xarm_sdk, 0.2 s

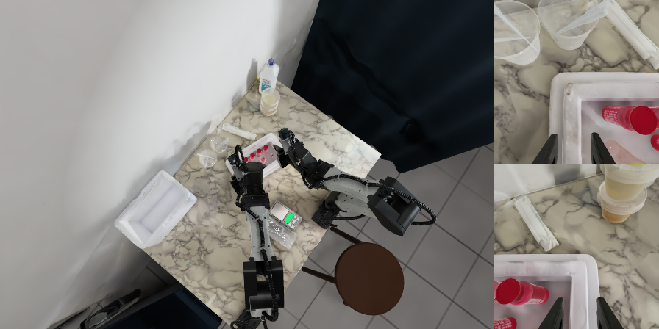R 303 -274 62, 76 -22 -61, -32 -95 -5, 28. L 354 -97 60, 59 -24 -77, -32 -95 5, 29. Camera 214 39 1088, 13 -17 -98, -78 -62 0
right.set_servo_cartesian([302.9, -274.2, 62.4, -175.0, -52.3, -22.5])
right.set_gripper_position(255)
left.set_servo_cartesian([353.5, -97.4, 60.4, 176.6, -39.1, -16.7])
left.set_gripper_position(259)

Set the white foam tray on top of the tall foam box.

right.set_servo_cartesian([302.7, -274.1, 59.7, -174.9, -52.1, -22.4])
left.set_servo_cartesian([355.0, -96.8, 59.5, 176.5, -39.4, -16.3])
left.set_gripper_position(255)
